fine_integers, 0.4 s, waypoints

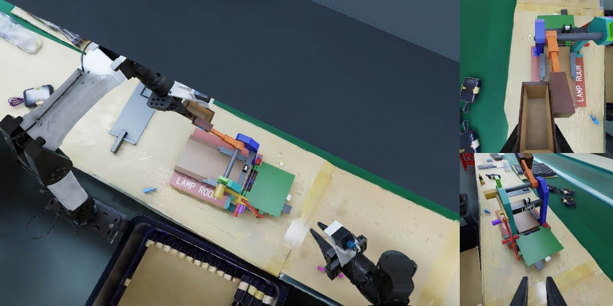R 209 -169 204, 37 83 -41, 91 -40 0, 20. L 324 209 244, 5 -51 -86, -100 -7 -2, 32. Camera 64 -26 1053, 24 12 -96, 45 -89 0
20938,-16901,20413,-18735,-12209,-12070,1999,32351,20864,24439,19871,-18663,5685,3220

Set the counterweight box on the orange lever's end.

20927,-16907,20387,-18747,-12207,-12050,2118,32343,20580,24370,19855,-18694,5687,0
